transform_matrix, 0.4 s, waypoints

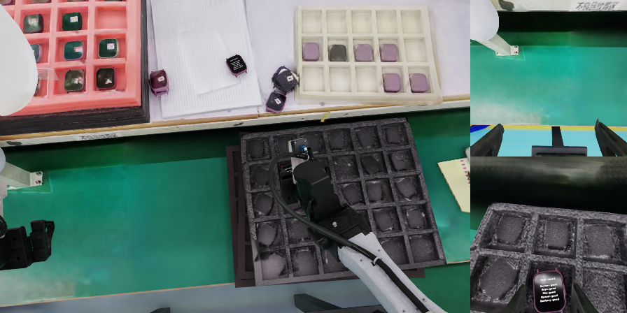R 382 -176 132, 69 11 -72, 15 -99 0, 44. L 269 347 316, 46 1 -89, 1 -100 0, 92. Camera 175 -21 949, 30 -3 -95, -9 -100 0
right matrix: 0.712 0.148 0.687 0.382 0.104 -0.989 0.106 -0.176 0.695 -0.004 -0.719 0.132; gripper: 0.044
left matrix: 0.887 0.014 0.462 0.269 0.010 -1.000 0.011 0.347 0.462 -0.005 -0.887 0.316; gripper: 0.092

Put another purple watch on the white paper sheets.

right matrix: 0.758 0.151 0.635 0.381 0.122 -0.988 0.089 -0.176 0.641 0.010 -0.768 0.102; gripper: 0.043
left matrix: 0.887 0.014 0.462 0.270 0.010 -1.000 0.011 0.347 0.462 -0.005 -0.887 0.316
